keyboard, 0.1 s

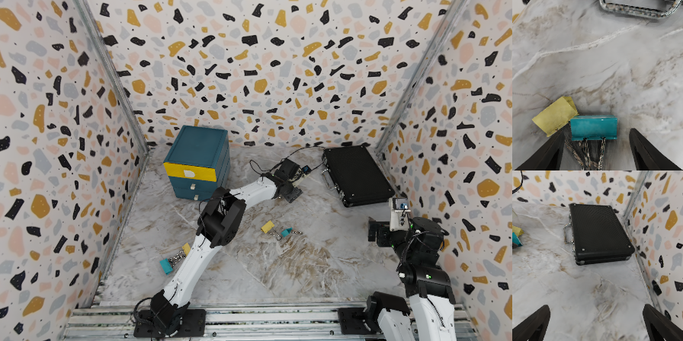R 417 664 385, 13 46 88, 98 -16 -5, 89. L 172 834 632, 41 75 52, 59 22 -78, 63. Camera 874, 2 75 66, 100 -3 0

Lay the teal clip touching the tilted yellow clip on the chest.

L> d2 f4 w2
